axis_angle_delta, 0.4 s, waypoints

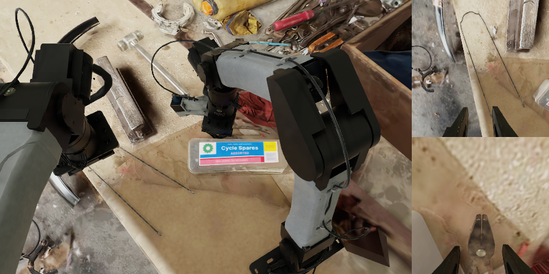R 333 -222 14, 3 -2 -100, 74 -67 3, 52. L 327 56 176, 29 1 -96, 3 -100 -1, 29. Camera 22 -8 681, 40 -23 -89, -50 -87 0

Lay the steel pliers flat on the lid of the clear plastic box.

right position: -0.4 -0.9 -0.3; rotation: -0.45 0.67 -0.59 0.9; gripper: 4.3
left position: 0.0 0.0 0.0; rotation: 0.10 0.44 -0.89 0.1; gripper: 3.0
